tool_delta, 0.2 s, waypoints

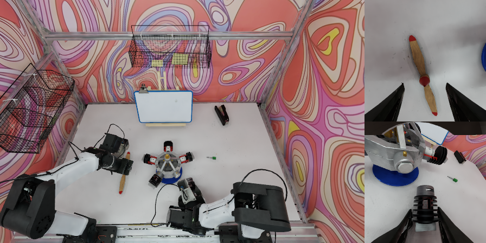R 40 837 297, -3 50 87, 91 -34 23, 46. L -282 823 401, 8 95 30, 97 0 -26, 75. Camera 881, 0 77 64, 100 0 0

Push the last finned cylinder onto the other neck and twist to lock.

R518502492490511472454 L500500500500500500501
